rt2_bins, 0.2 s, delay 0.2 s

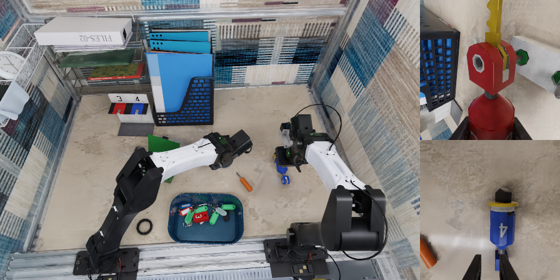R 284 -308 95, 32 7 -94, 5 -100 -5, 22. L 349 -49 84, 63 18 -75, -71 -26 -66, 41. Camera -148 -19 889, 56 -3 -83, -6 -100 0

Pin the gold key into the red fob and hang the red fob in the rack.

0 128 128 128 128 127 128 194 128 128 128 128 128 128 255
